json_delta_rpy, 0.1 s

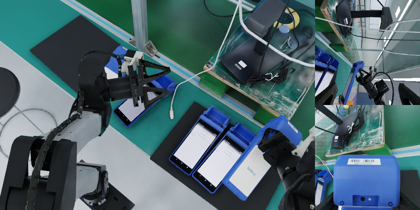R 367 -85 175, 72 39 -58, 7 -87 -49, 79. L 302 227 231, 76 -65 -1, 3 2 100, 93. Camera -9 7 811, 37 29 -88, 62 -79 0

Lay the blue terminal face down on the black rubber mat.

{"right": {"position": {"x": -1.3, "y": -2.5, "z": -10.0}, "rotation": {"roll": -4.2, "pitch": 0.8, "yaw": -0.2}, "grip": 0.70}, "left": {"position": {"x": 0.0, "y": 0.4, "z": -0.2}}}
